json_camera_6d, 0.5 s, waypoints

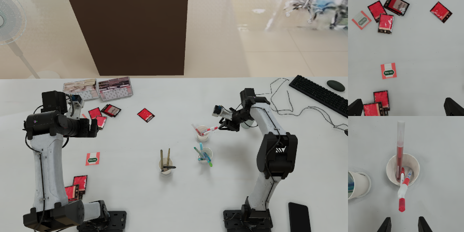R 232 45 993, -54 36 76, 23 -80 55, 32. L -344 51 778, 1 13 99, 100 0 -1, 95. Camera 976, 0 -57 -82
{"right": {"position": [0.232, 0.045, 0.993], "rotation": [-0.811, -0.472, -0.344, 0.234, -0.802, 0.549], "gripper": 0.032}, "left": {"position": [-0.344, 0.051, 0.778], "rotation": [0.003, -0.992, 0.127, 1.000, 0.001, -0.014], "gripper": 0.095}}

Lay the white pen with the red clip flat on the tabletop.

{"right": {"position": [0.210, 0.063, 1.020], "rotation": [-0.807, -0.479, -0.346, 0.230, -0.794, 0.563], "gripper": 0.032}, "left": {"position": [-0.344, 0.051, 0.778], "rotation": [0.003, -0.992, 0.127, 1.000, 0.001, -0.014], "gripper": 0.095}}
